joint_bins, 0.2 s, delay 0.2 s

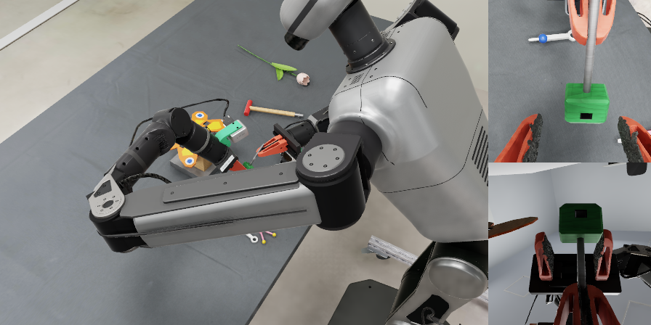R joints -22 132 -42 -146 -33 -89, 254 -18 144, 51 86 -6, -85 51 14, 4. L joints -23 151 -65 -11 61 41, 288 36 126, -40 -48 -78, -85 50 13, 46. Camera -115 694 983, 34 -58 -74, -86 -50 0

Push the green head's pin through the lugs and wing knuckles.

128 128 128 128 128 128 0 129 129 128 130 128 127 119
